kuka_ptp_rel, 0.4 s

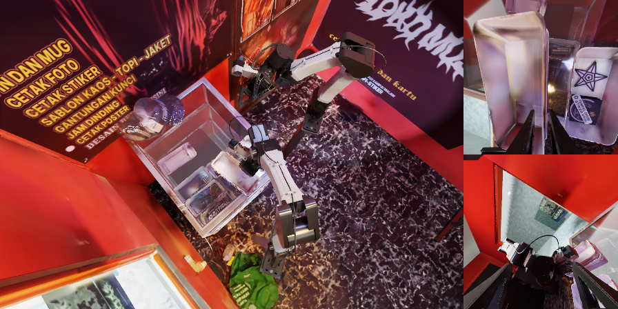R joints 7 80 32 68 -72 80, 282 -116 283, 18 98 10, 50 0 -87, 91. L joints -57 100 72 -59 -16 -36, 218 63 86, 27 10 -96, -32 -93 -19, 22. Camera 196 300 1022, 9 -27 -96, -94 -33 0

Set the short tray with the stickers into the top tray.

R: GRIP(92.2)
L: PTP_REL {A1 -0.07, A2 -4.40, A3 -0.02, A4 -0.69, A5 -0.16, A6 -0.16}
L: GRIP(23.5)
